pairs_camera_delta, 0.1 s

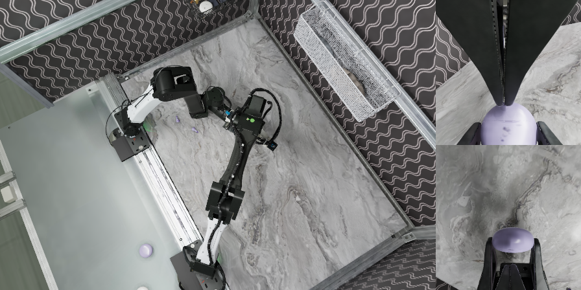R 122 -57 1192, 12 2 99, -62 78 6, 0. L 120 -57 1239, 79 60 -10, -60 80 3, 49. Camera 1238, 0 -30 -95

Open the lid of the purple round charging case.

R: position x=+0 y=+0 z=+0 rotation rx=+0.0 ry=-0.1 rz=+0.1 | L: position x=+1 y=-1 z=-5 rotation rx=+0.0 ry=+1.3 rz=+0.5 grip=-43
